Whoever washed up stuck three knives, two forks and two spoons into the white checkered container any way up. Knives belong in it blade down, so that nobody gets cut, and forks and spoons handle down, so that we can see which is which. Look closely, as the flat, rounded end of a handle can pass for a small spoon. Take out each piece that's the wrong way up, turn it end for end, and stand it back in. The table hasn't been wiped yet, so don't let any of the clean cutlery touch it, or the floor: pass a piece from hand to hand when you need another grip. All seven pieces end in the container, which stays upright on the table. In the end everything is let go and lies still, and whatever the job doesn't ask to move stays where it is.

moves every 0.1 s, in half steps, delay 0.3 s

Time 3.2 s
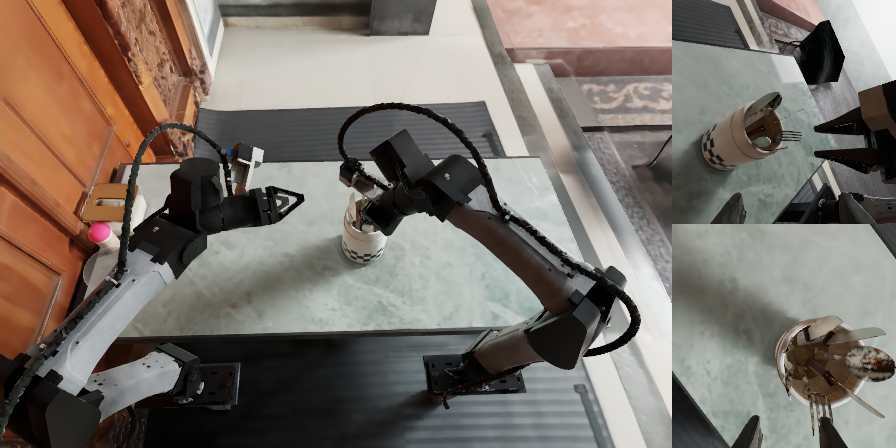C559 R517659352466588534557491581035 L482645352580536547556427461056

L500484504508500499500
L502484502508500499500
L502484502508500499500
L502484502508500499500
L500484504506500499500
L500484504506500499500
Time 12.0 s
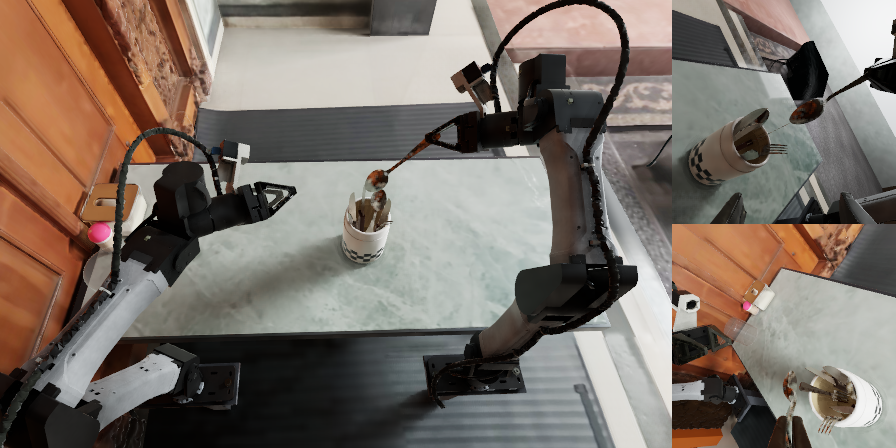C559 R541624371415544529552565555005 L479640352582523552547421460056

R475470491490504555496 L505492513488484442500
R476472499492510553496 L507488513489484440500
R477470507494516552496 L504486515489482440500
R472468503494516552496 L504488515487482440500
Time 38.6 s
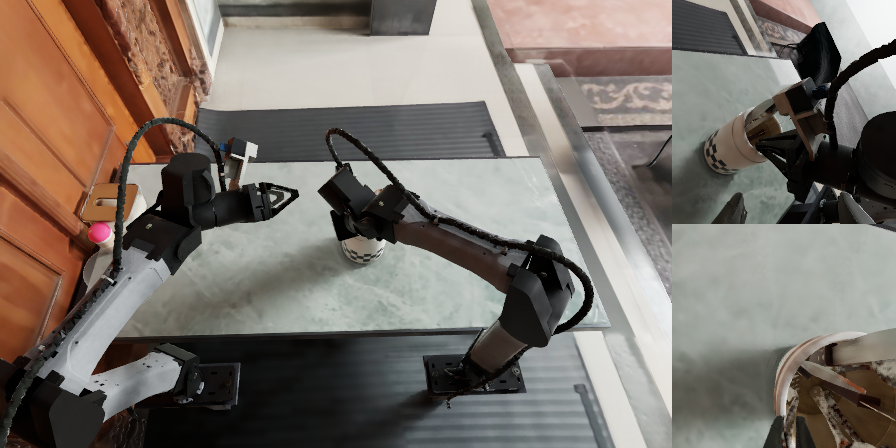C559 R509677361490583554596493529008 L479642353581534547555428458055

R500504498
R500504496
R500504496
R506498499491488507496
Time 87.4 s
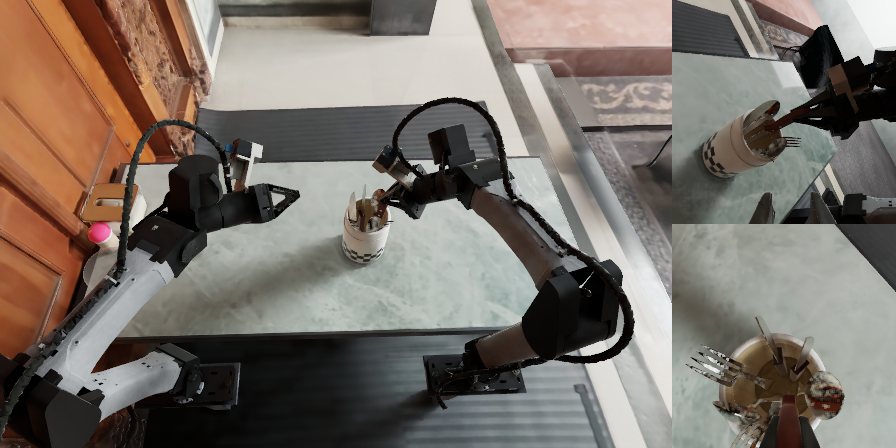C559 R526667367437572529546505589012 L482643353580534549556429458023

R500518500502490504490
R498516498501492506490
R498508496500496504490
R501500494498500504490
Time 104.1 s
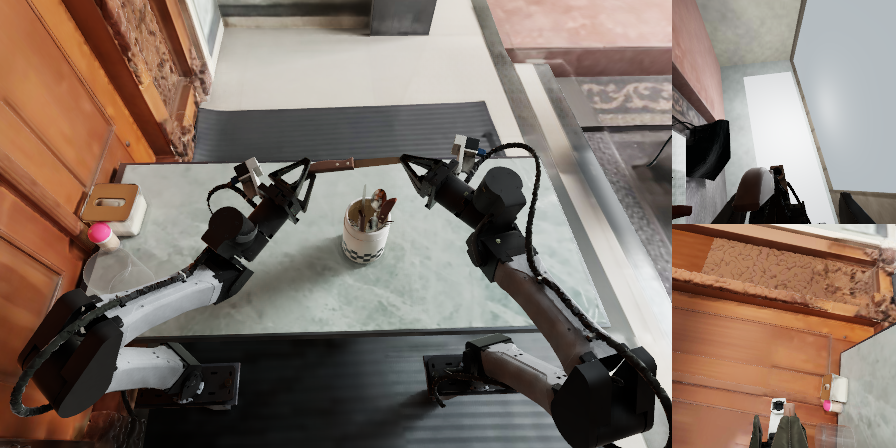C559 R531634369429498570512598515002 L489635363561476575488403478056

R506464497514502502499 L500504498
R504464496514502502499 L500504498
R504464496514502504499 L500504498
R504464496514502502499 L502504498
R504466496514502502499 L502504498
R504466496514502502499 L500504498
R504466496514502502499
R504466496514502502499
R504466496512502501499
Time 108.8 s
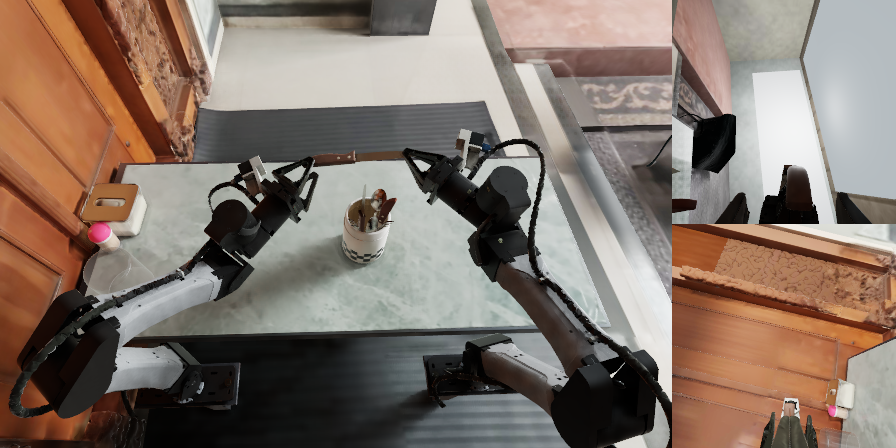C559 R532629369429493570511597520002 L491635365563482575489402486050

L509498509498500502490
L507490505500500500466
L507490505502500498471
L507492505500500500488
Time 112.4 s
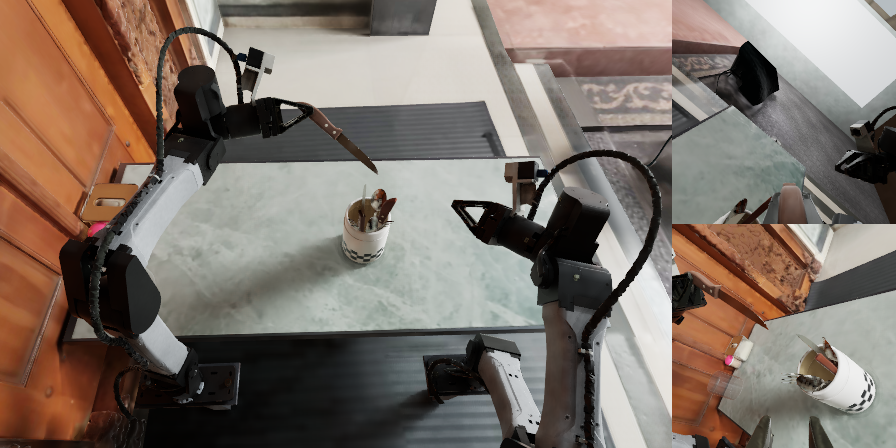C559 R554638345435530570566568532023 L490618383597505524522438425012

R496536496481498504500 L524528481516520520490
R496536496481498504500 L520528484514516520490
R496536496483498504500 L517528488512512517490
R496536496483498504500 L515526494512508517490
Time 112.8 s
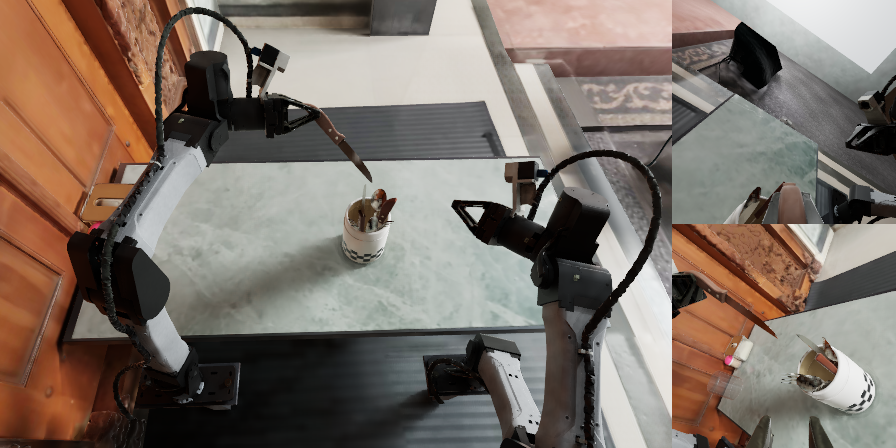C559 R554638345435530570566568532023 L493619382598514516521449416012

R496536496483498504500 L508522497505504511490
R496536496483498504500 L502512498502502504490
R496536496483498504500 L498510500
R496534496483498504500 L500508500
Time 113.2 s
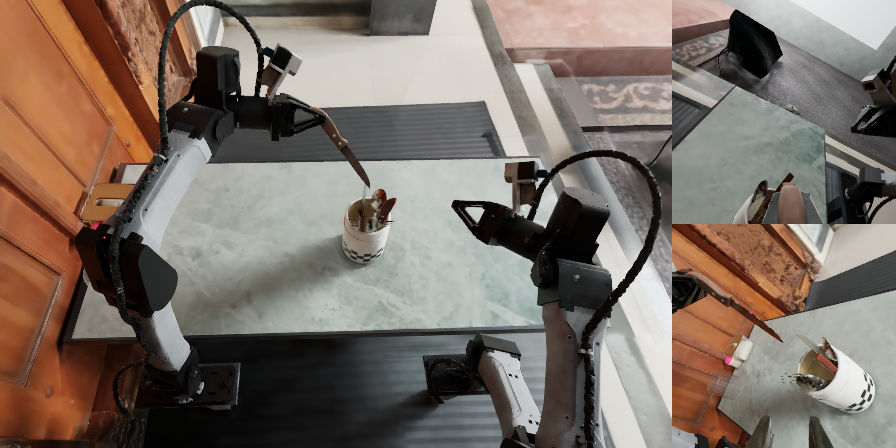C559 R554638345435530570566568532023 L496621380597520512520457412012

R496526496485498504500 L502508500
R498516498492498503500 L502508498
R498508498 L500508500
R496506498 L502508500
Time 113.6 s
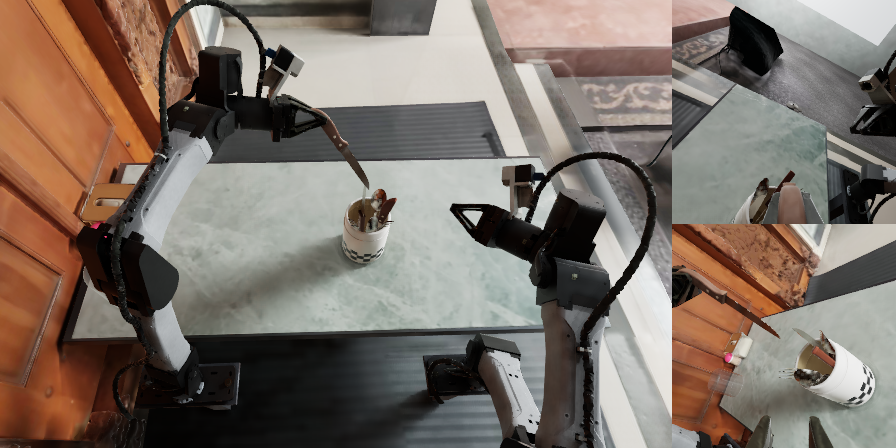C559 R554641344434533568565570529023 L496621380597521512520458412012

R496506498 L502508498
R498506498 L502508498
R498506500 L500508500
R498506498 L500508500
R498506498 L502508498
R498506500 L502508498
R496506500 L502508498
R498506500 L502508500
R498506500 L502508498
R500506500 L513530493507506511490
R498506500 L524554487514508522490
R498506500 L532580482517512530490
R498506500 L537596476516514532490
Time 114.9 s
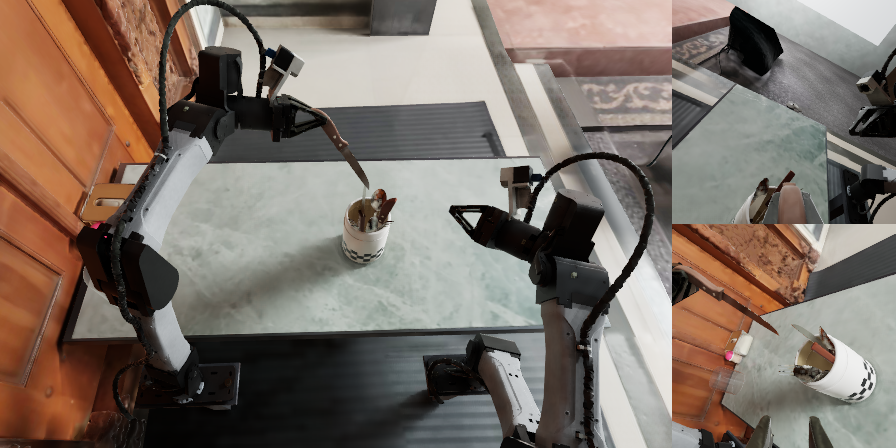C559 R554641344434534567565571528023 L496621380597521512520458411012

R498506500 L524582483513512528490
R498504500 L520580480515510526490
R498504500 L521582474519512526490
R498504500 L529586475523512525490
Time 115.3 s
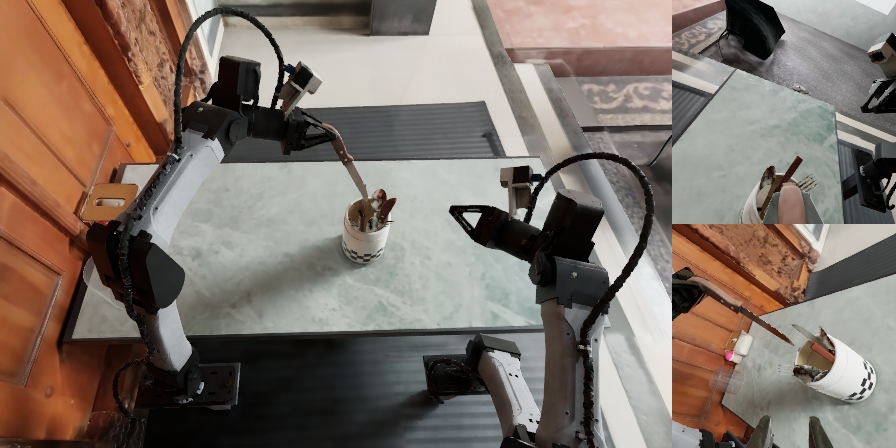C559 R554641344434534567565571528023 L501630377595532508519468407012

R498504500 L535580476528514523490
R498504500 L530574481526512519490
R500504500 L526568487526510517490
R500506500 L521572488522508517490
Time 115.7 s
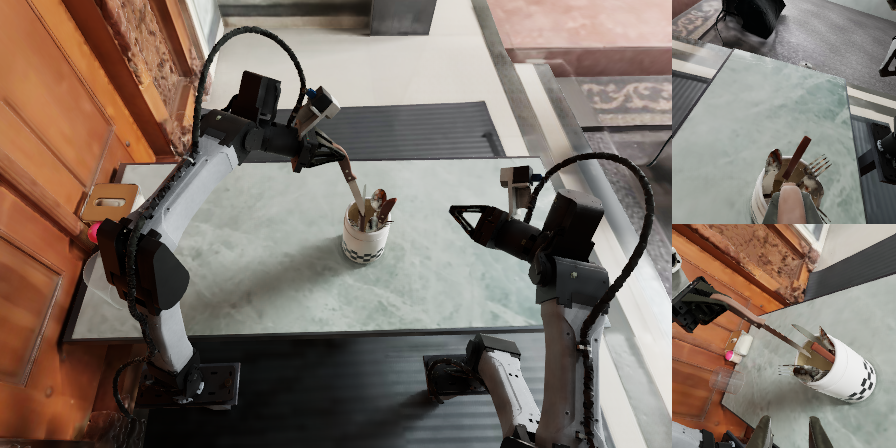C559 R554641344434534567565571528023 L505641373591542506517478404012

R498504500 L522572486520508516490
R498504500 L522572486521508514490
R498504500 L519568488519508512490
R498504500 L513550491515506508490
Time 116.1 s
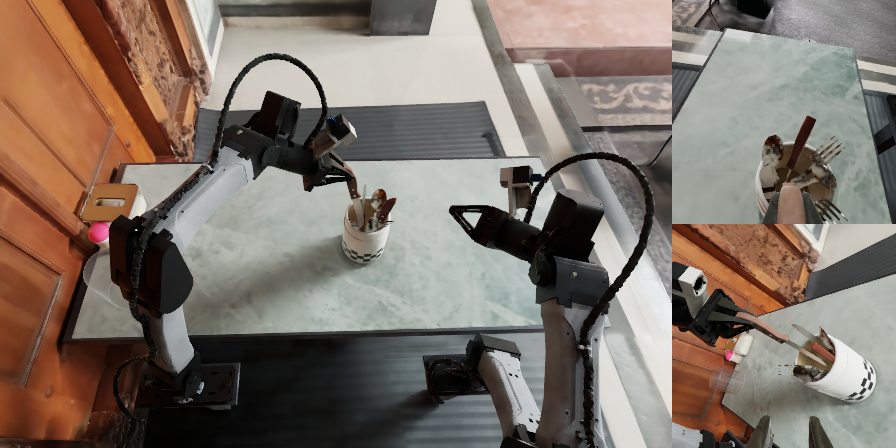C559 R554641344434534567565571528023 L510652370586550505513488402012

R498504498 L509540495515504506490
R498504500 L506538497514504504490
R498504500 L505538493511504505490
R498504498 L505532491510504503490
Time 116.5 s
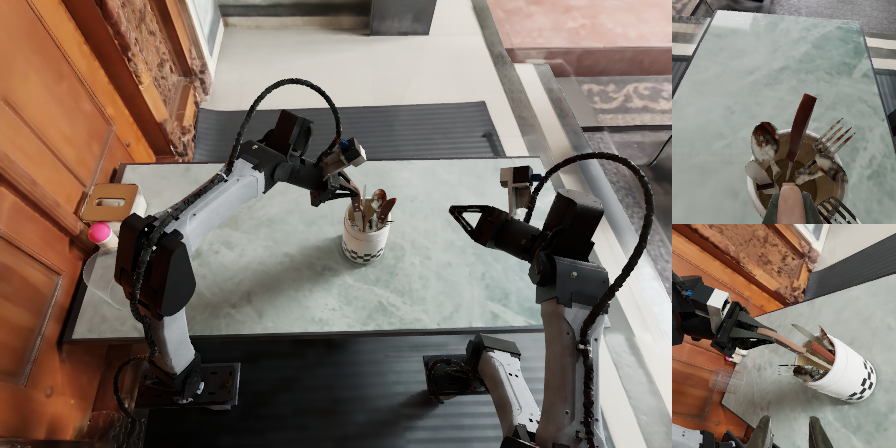C559 R554642344434534567565571528023 L512662368583555505510494401012

R500504500 L505518493508504501490
R498504500 L503516494506504501490
R498504498 L501514494506502501490
R498504500 L499520492
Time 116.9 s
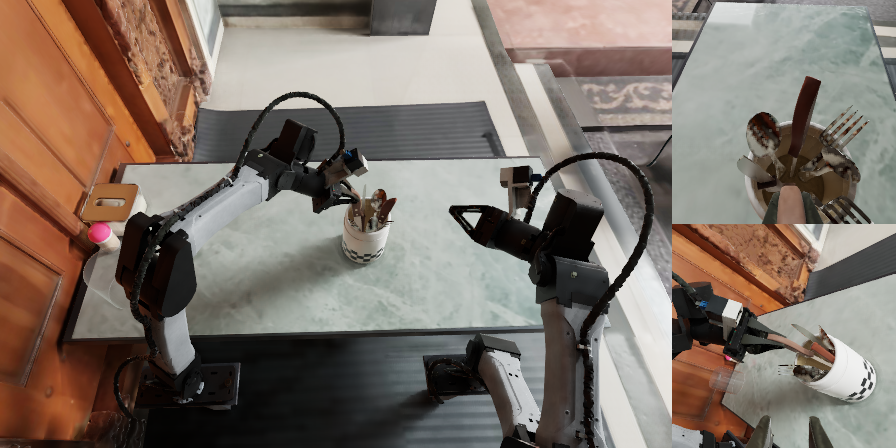C559 R554642344434534567565571528023 L513668368582557507509498400012

R498504500 L497524490
R498504498 L499516492
R500504500 L499502492502504498490
R498504500 L499494490498504496490
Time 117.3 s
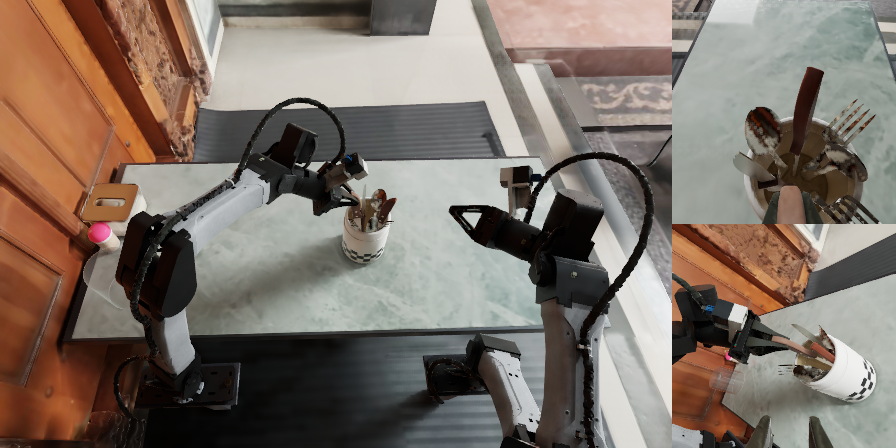C559 R554642344434534567565571528023 L513670368581558507509500400012

R498504498 L499496488
R498504500 L499496488
R498504500 L502496486
R498504500 L502496486
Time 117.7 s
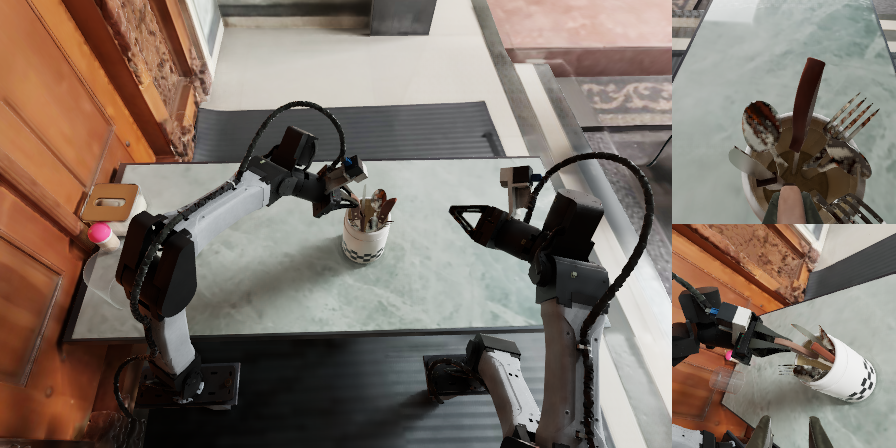C559 R554642344434534567565571528023 L513672368581558507509500400012

R500504500 L502496486
R500504500 L502496486
R498504498 L502496486
R498504498 L502496486
R498504500 L499496488
R498504500 L499496488
R498504500 L499496490
R498504500 L499496490
R498504500 L499496490
L499496492
L499496492
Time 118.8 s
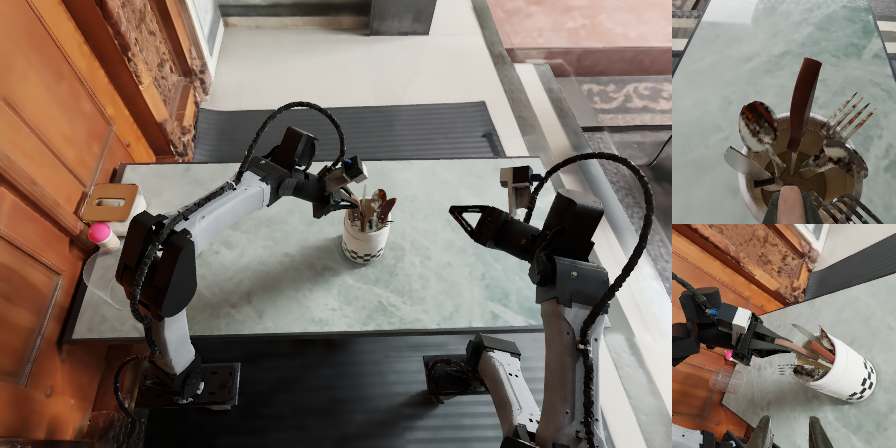C559 R554642344434534567565571528023 L513672367582558506508499400012

L499496494
L499496494
L499496494
L499496494
L499496494
L499496494
L499496494
L500496496
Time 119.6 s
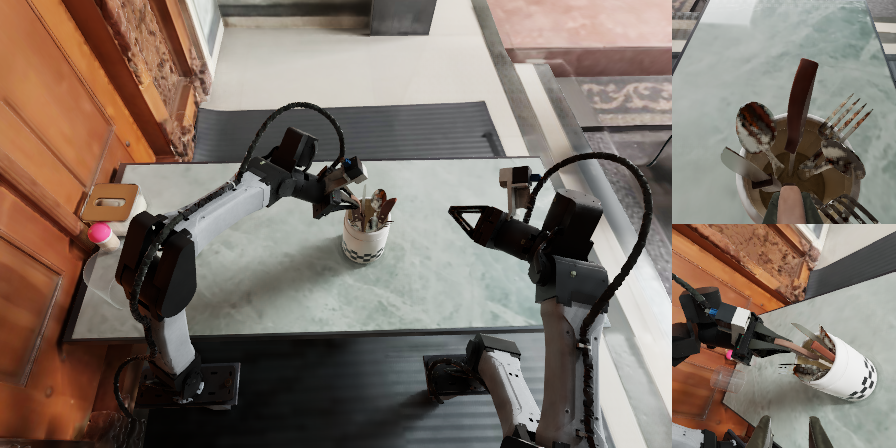C559 R554642344433534566564571528023 L513672367582557506508499400012

L500496498
L500496498
L500496500
L500496500
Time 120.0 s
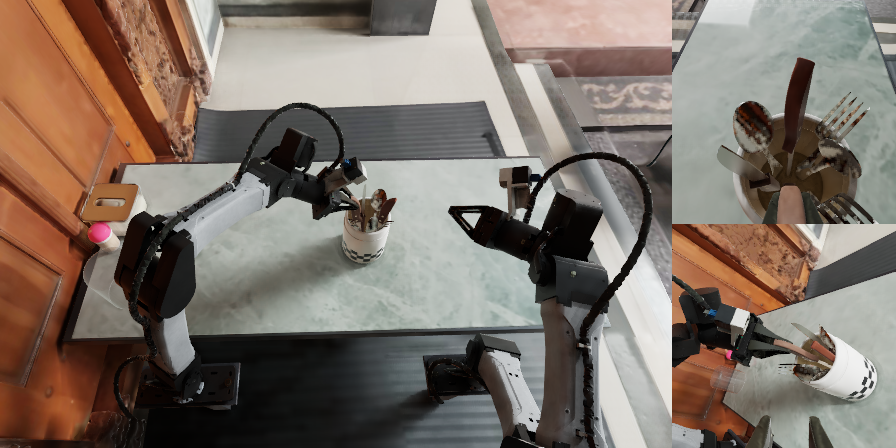C559 R554642344433534566564571528023 L513672366582557505508498400012

L500496500
L500496498
L500496500
L500496500
L500496500
L500496500500500500520
L500496500500500500520
L500496500502500500517
L500496500
L500496500
hold
L490470499
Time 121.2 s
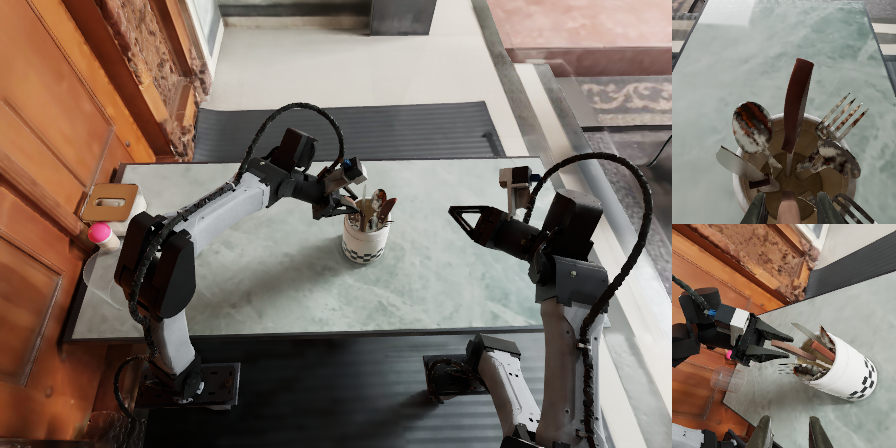C559 R554642344433534566564572528023 L513672366582557505507498400031

L482442496500502498500
L480432496
R479502522501502492505 L486438500495492491500
R459504544502504482505 L485460504485482488500
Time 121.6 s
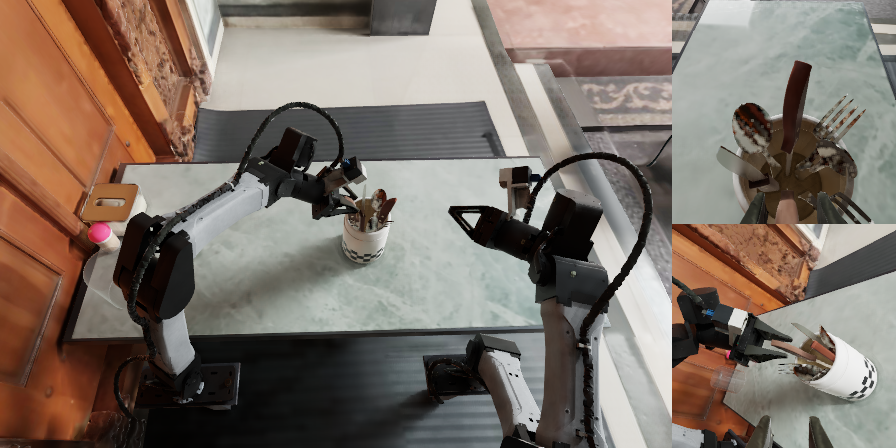C559 R554642344433534566564572528023 L513670366582557505507498400031

R458504552504506480500 L487482505481480490500
R466502569507516475500 L487494509477474489500
R469494577511522473500 L486494513479472490500
R457488580514518469500 L484490516479468488500
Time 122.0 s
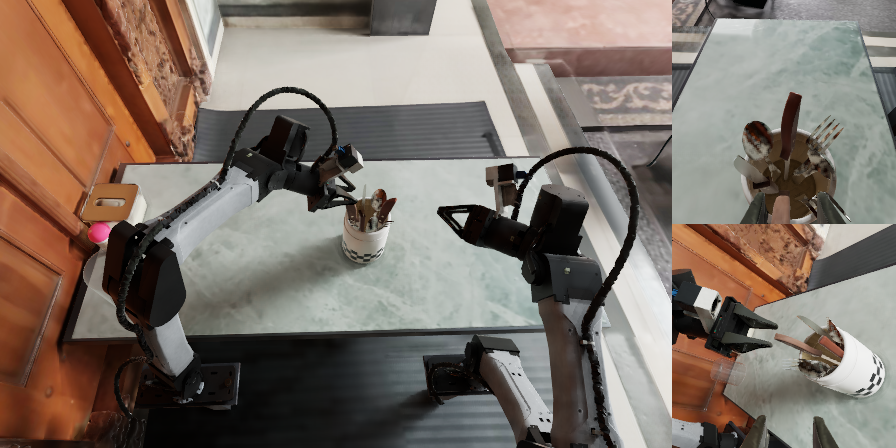C559 R547644345431538561565570529028 L511660365584553507510497401031

R474474568517518478500 L488488519485474490500
R478474570519520474500 L488486521485472490525
R470478567520516470500 L486490519483468490525
R451478573520510466500 L482492516481466488514
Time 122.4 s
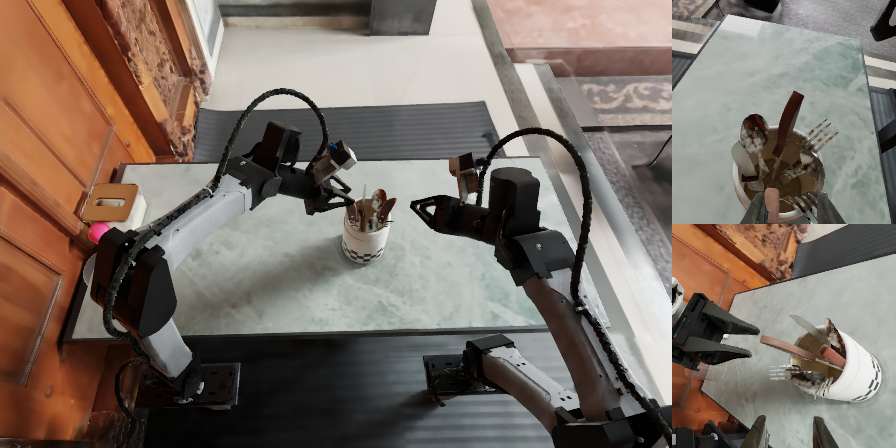C559 R538650353437550559574562527028 L509660364586550510520486403031

R449492575517510460500 L478486514478462485500
R455504573513512455500 L478480516476458481500
R471498557512512461500 L482482518480464484500
R478498552511512457500 L478482520478462483500
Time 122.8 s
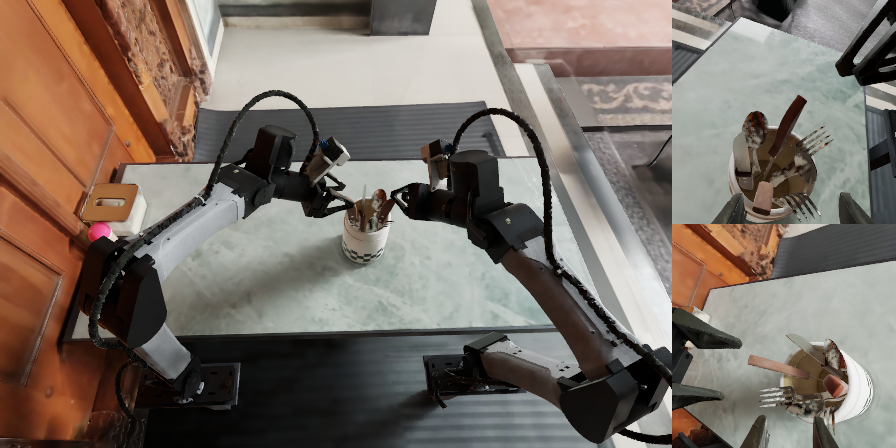C559 R530652361445559560583550526028 L507658363587547515529476408056

R480500550512512451500 L472480519476458481500
R476504548511508443500 L460480512472454479500
R485512541509508439500 L454474511470450477500
R503512527507508442500 L447468510468448476500
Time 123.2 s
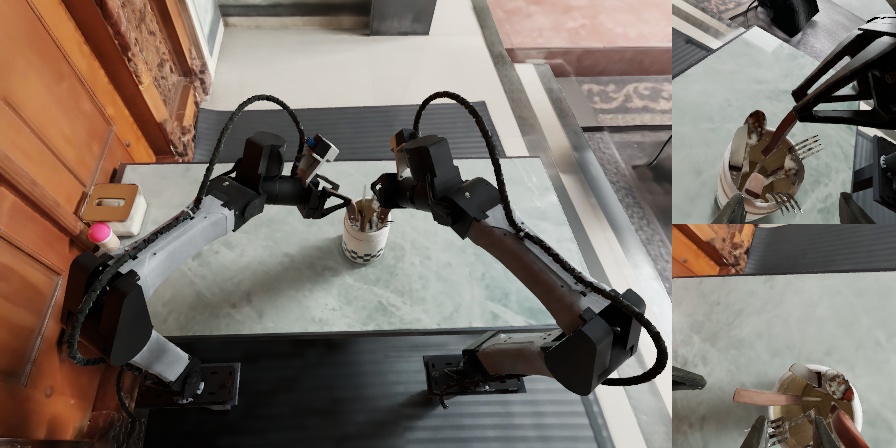C559 R521656368459568561591533525028 L505655361588542523540462416056

R514506518508508451500 L443470508466448476500
R517494512507508471500 L432476500464450480500
R515488512508506487500 L428484494466454484500
R509482511508506497500 L438494497469460488500
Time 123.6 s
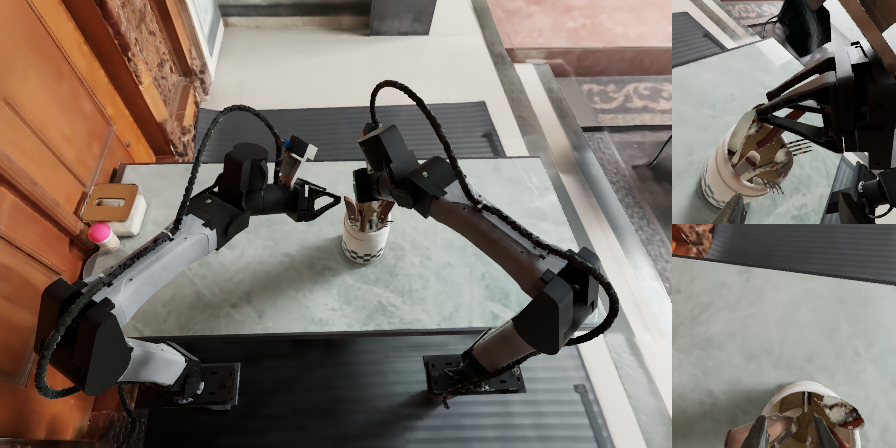C559 R515660373477576561596509526028 L498651358586537534550446432056

R505480511508504499500 L448504494473470493500
R505480513508504497500 L458510495476480495500
R505480513508504497500 L462512498480484498500
R505480513508504499500 L468510496484488498500
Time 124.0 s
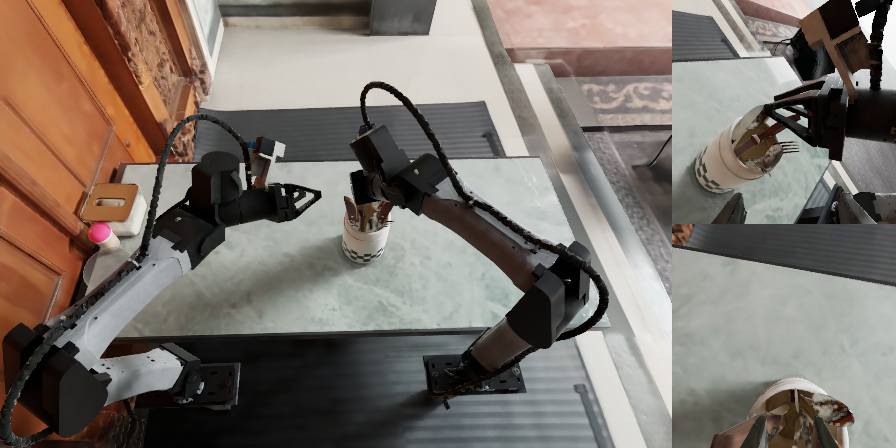C559 R516661374483578561597502525028 L489644355583533545554433448056

R505480511508504499500 L476510495486492498500
R505480511508504499500 L482512496486494498500
R505480511508504499500 L484512498488494501500
R505480513508504499500 L488514501490494501500
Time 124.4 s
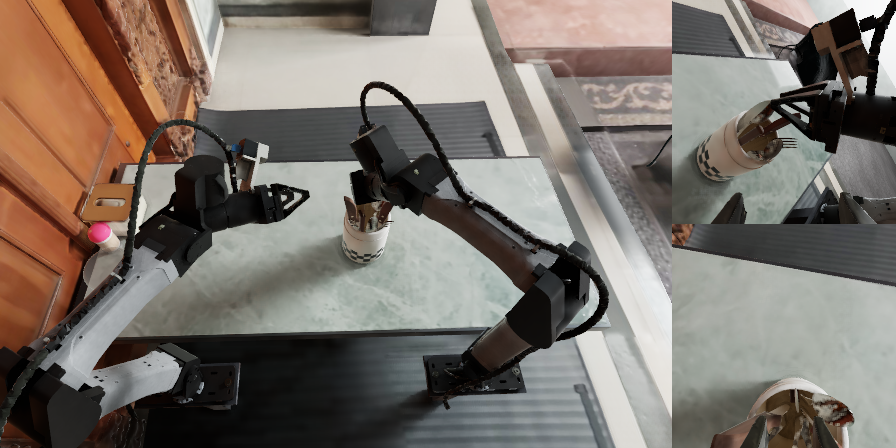C559 R516661374483578561597502525028 L484643353581533548555429456056

R505480513508504497500 L493508507496496502500
R505480511508504499500 L496504514502496502500
R505482511508504499500 L498504516504496504500
R505484511508504499500 L498504516502496504500
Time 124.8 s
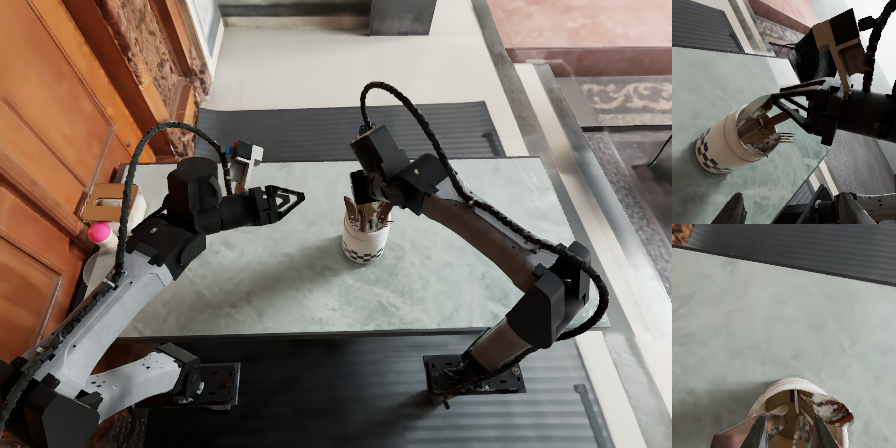C559 R516661374483577561597502524028 L482642351582534547554427459056

R503484510508504499500 L498504516502496504500
R503484508508502499500 L498504516
R503484508508502499500 L498504516
R503484508506502499500 L498504516
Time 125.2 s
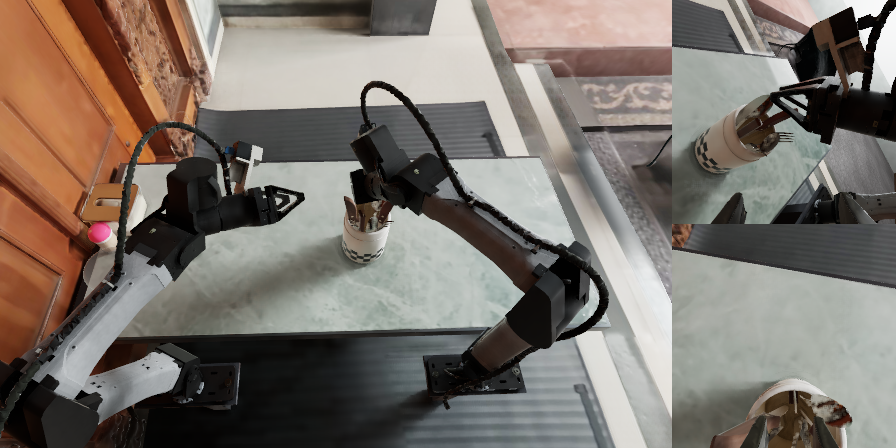C559 R516661374483577561597502524028 L482642351582534547554427458056

R503484508508502499500 L498504516
R503484508508502499500 L496502514
R503484508508502499500 L497496510
R503484508508502499500 L497494506
R503484508506502499500 L497494506
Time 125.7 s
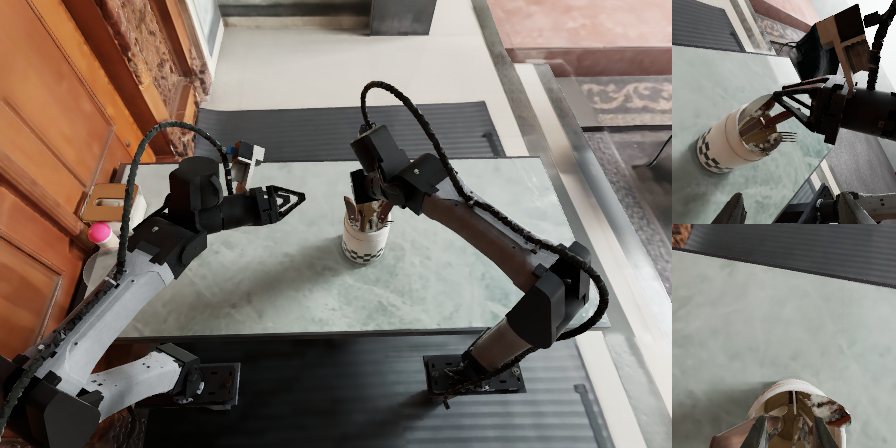C559 R517661374484577562597501524028 L482643352581535547555427459056

R501484508506502499500 L498496504
R499486506 L498496504
R499486506 L498498504
R497486506 L498498504
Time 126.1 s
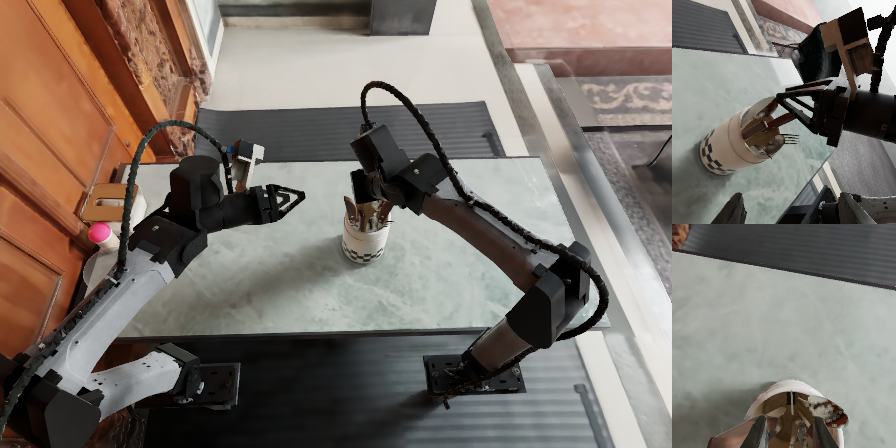C559 R517660374485577562597501523028 L482643352581535548556428459056

R497488506 L498496504
R497486506 L498498504
R498488504 L498498504
R498488504 L498498504
R498488504 L498498504
R498488504 L498498504
R498488504 L498498504
R498488504 L498498502
R498488504 L500496502
R498488504
R498492504
R498496502
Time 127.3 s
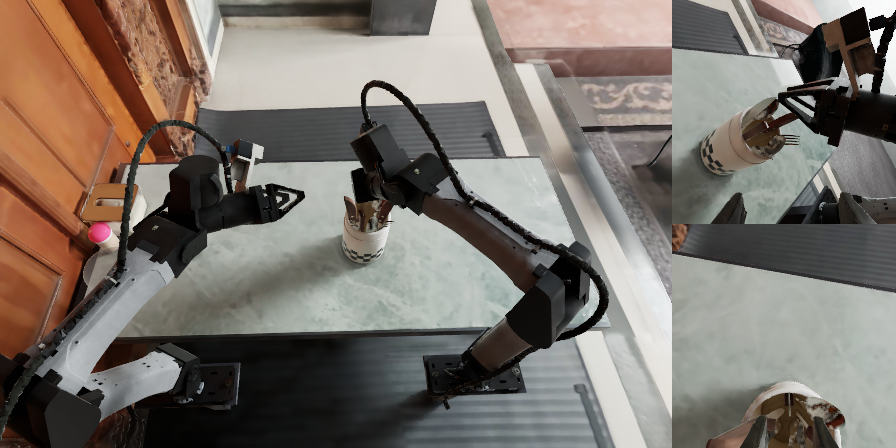C559 R517660375485576563597500523028 L482643352580535548556428459056

hold
hold
R496506502500488502500
R492514503500478504500
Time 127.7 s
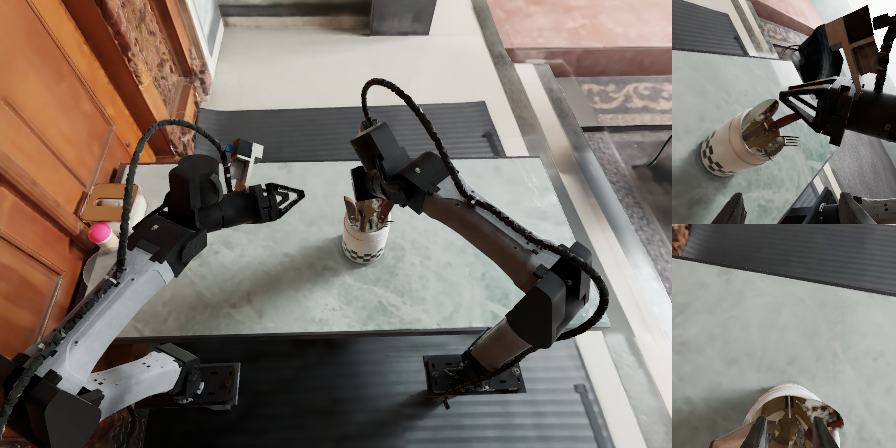C559 R517659375485575564597500523028 L482642353580535548556428459056

R491536507498480504500
R495552506496484504500
R495552506498490504500
R495544506498492504500
R495536506
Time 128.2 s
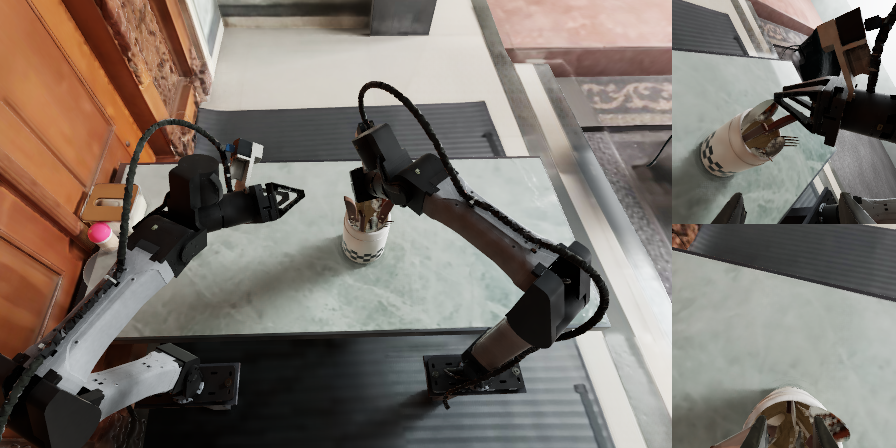C559 R516661376481575563596500529028 L482642353580535548556428459056

R497530506500498504500
R500534504
R502534504
R502534504498502502500
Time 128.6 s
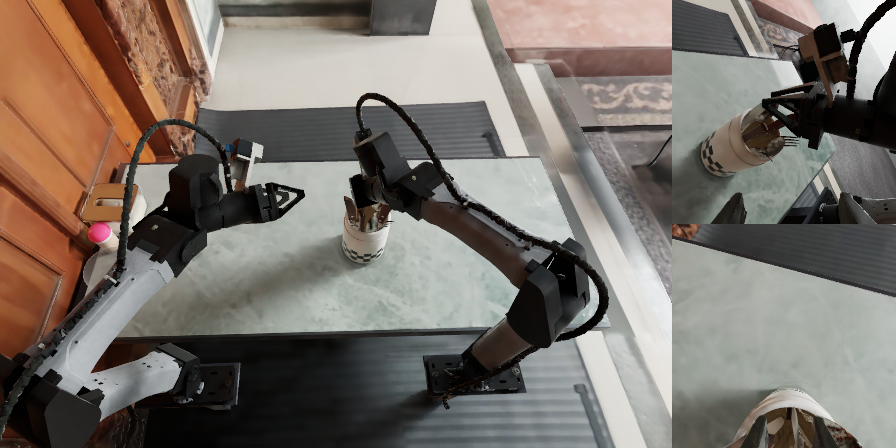C559 R515667377479575562595500532028 L482642353580535548556428459056

R502530502
R504522498
R506514497
R507514495
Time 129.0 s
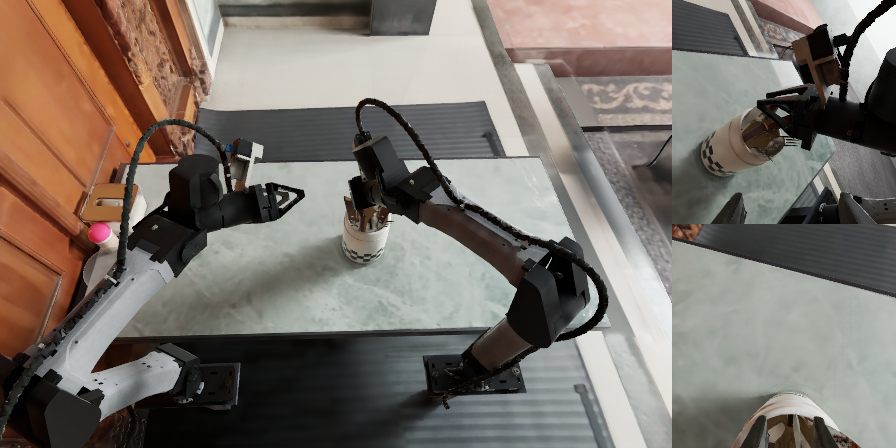C559 R515669377478575563595500532028 L482642353580535548556428459056

R507514495
R507514495
R506514497
R506514497
R507514495
R507514495
R507514495
R507514495
R507514495
R506512497
R504506498
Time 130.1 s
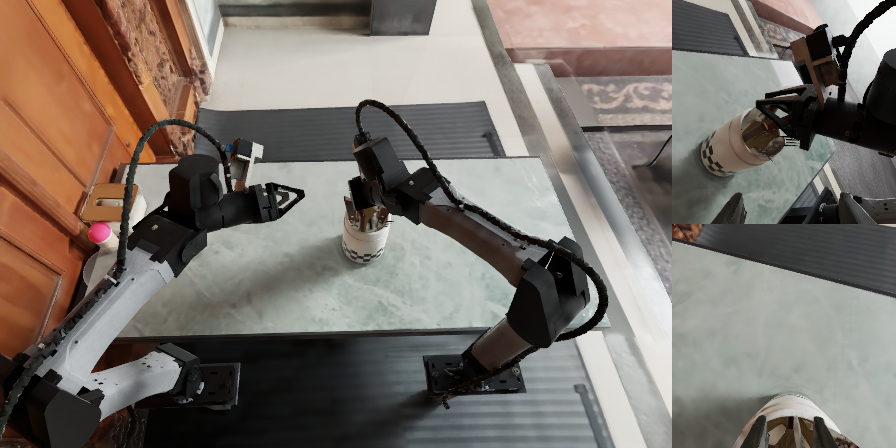C559 R515669377478574563595500532028 L482642353580535548556428459056

hold
hold
hold
R504498500498500500494
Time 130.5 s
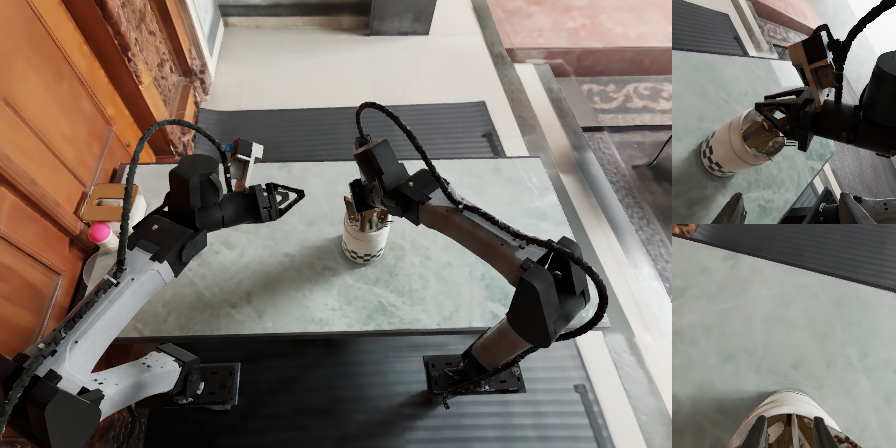C559 R516671377479575562595500532028 L482642353580535548556428459056

R508496501496498500494
R506498501498500500489
R500498500500500500492
R496496500500498500489
R494496499500498500493
R496496500
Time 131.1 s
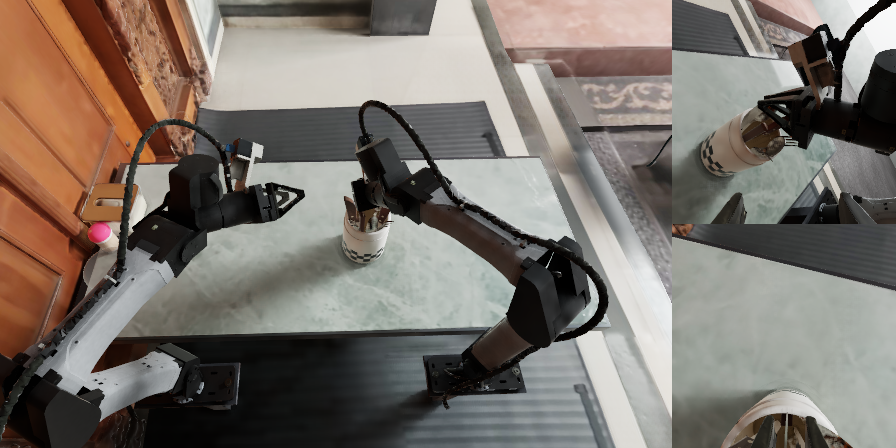C559 R517671377480576562595500531017 L482642353580535548556428459056

R494496499
R494496499
R494496499
R496496500
